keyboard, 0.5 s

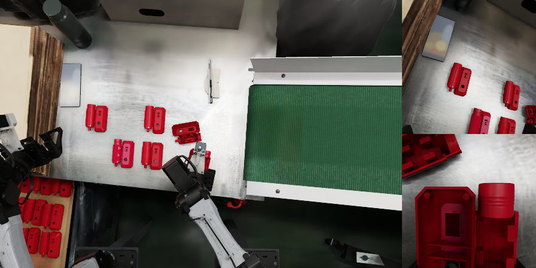R -26 1030 10, 7 94 34, 98 1 -21, 71. L -416 807 94, 10 74 67, 92 -32 22, 94. Camera 1083, -1 99 12, 100 1 0

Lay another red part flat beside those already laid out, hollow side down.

R> a21 r11 w17 i2 e7 j18 x11 L> d54 f3 w37 i7 e1 l17
